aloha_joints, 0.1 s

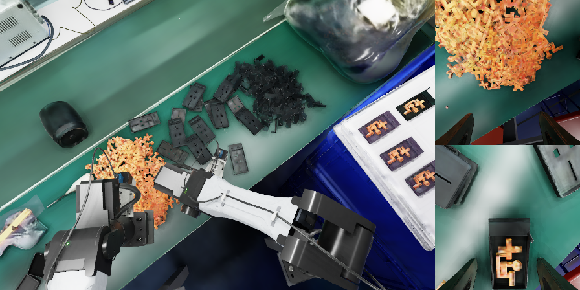R joints 48 109 67 -48 10 86, 245 -6 18, 14 -12 -98, -62 -79 1, 68. L joints -12 71 52 -63 1 3, 217 181 117, 14 -5 -99, -26 -96 1, 73. Camera 152 -2 779, 27 -8 -96, -31 -95 0
[-0.215, 1.242, 0.916, -1.094, 0.011, 0.051, 0.79, 0.834, 1.911, 1.176, -0.833, 0.182, 1.498, 0.73]

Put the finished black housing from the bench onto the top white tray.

[-0.214, 1.242, 0.916, -1.094, 0.011, 0.051, 0.80, 0.823, 1.927, 1.166, -0.812, 0.179, 1.488, 0.74]
